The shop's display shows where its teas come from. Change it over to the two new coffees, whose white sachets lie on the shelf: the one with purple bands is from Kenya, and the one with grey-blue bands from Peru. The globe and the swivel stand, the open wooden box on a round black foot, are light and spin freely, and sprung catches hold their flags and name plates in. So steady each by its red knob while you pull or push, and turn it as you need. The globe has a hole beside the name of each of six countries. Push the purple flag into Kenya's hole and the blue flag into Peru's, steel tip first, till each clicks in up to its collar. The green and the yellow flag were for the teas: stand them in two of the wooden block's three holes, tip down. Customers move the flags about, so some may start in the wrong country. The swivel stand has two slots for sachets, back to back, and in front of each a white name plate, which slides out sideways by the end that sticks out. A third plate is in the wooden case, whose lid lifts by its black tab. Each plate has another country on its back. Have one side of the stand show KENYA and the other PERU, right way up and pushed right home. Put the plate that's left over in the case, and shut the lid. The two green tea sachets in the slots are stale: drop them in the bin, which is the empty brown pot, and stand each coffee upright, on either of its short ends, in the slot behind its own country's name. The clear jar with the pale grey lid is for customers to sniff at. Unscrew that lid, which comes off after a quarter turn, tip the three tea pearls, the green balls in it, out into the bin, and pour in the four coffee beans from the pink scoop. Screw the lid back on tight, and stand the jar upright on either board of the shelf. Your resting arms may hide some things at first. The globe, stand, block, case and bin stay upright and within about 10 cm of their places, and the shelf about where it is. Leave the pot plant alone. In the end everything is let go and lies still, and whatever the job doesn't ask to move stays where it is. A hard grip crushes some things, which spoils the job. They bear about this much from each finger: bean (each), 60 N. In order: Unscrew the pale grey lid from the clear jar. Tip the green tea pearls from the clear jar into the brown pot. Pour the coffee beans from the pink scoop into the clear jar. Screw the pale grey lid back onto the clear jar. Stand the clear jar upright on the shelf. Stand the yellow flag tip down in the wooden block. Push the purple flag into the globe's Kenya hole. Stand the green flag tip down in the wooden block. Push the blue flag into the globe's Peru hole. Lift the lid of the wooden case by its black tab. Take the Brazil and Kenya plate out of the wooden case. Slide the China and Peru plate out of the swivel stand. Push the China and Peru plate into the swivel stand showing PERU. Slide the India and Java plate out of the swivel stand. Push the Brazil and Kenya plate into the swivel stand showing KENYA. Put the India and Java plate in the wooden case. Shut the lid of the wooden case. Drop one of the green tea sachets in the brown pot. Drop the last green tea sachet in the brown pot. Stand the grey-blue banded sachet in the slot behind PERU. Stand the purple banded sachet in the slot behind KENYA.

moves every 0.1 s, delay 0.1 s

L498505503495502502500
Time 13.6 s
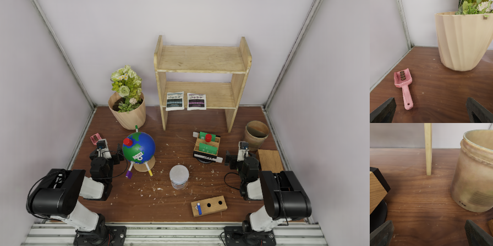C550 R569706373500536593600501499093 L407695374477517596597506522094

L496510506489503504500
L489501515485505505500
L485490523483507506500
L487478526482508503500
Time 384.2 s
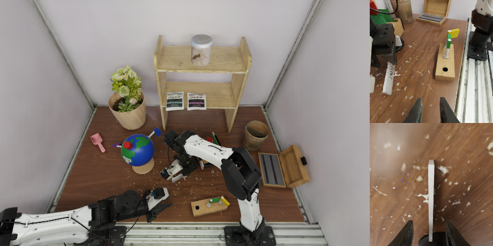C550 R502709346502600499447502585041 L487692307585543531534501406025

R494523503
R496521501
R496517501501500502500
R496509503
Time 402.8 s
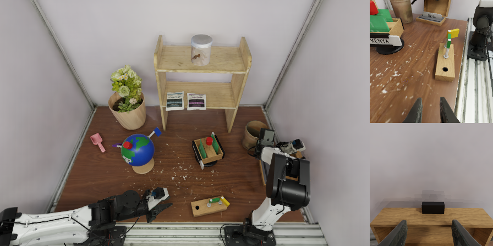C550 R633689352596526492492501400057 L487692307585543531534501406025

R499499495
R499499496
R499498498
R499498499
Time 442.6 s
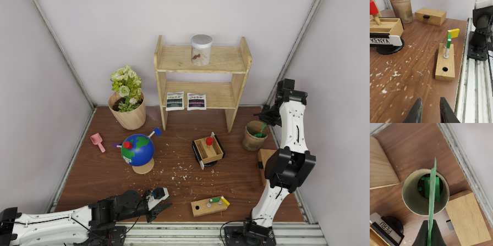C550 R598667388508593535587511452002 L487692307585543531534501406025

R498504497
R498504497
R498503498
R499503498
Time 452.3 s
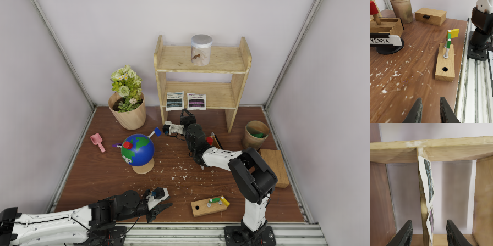C550 R499664402476504597504400505043 L487692307585543531534501406025

R494513504503496495500
R495510503502497496500
R496508502501497497500
R496507501
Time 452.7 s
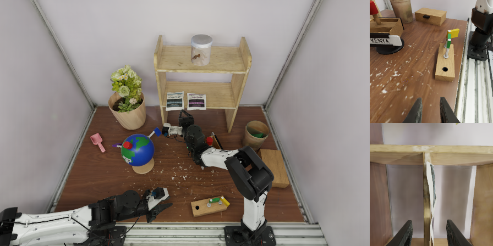C550 R498666403474503596499400503043 L487692307585543531534501406025

R497507502
R497507501
R497507501
R497506501
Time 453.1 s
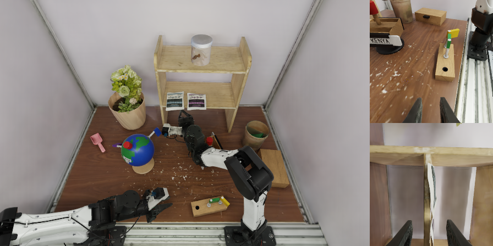C550 R497666403472503596498400502043 L487692307585543531534501406025

R499505501
R500503501
hold
R502501500
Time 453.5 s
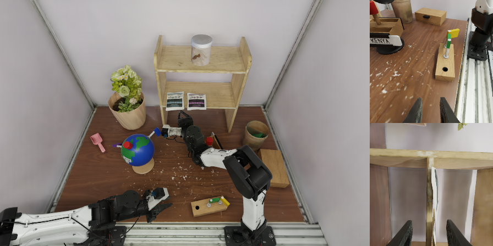C550 R496667403471503596497400502043 L487692307585543531534501406025

R502501501
R502502501
R502502500
R501502500
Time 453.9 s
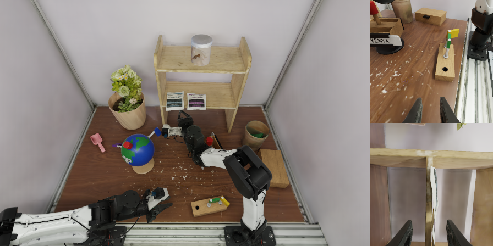C550 R496667403471502596498400502043 L487692307585543531534501406025

R501502500
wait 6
R498499507501501501500
R496498513
R494496522502502502500
R493488526504502503500
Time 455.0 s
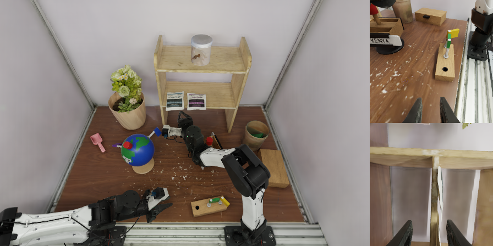C550 R496670405471504596497400503043 L487692307585543531534501406025

R494485523504502503500
R495486519503501503500
R495488516
R495490514
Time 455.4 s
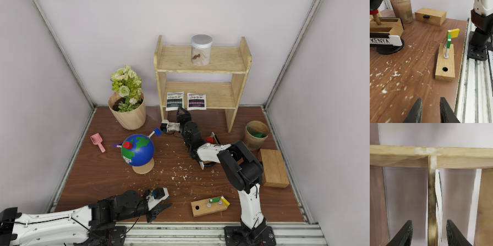C550 R495668412473500596499400500043 L487692307585543531534501406025

R496493510
R496495505
R496495503
R496494503
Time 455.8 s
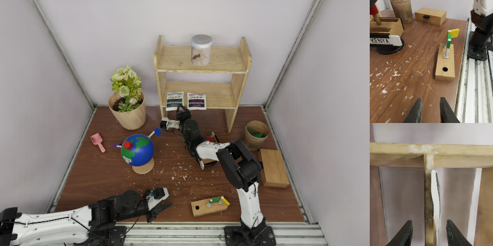C550 R495668414474500597499400499043 L487692307585543531534501406025

R496494503
R496493503
R497494502
R498497501500500501495
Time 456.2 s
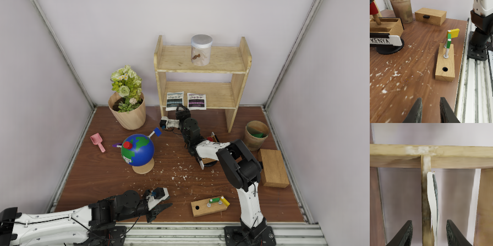C550 R494666415473499596500400499043 L487692307585543531534501406025

R499500500500500500495
R500501500500500500492
R500501500500500500492
R500500500500500500492
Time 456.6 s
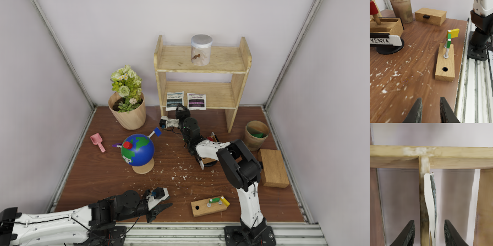C550 R494666415473499596500400499035 L487692307585543531534501406025

R500500500500500500492
R500500500500500500492
R500500499500500500492
R500500500500500500492
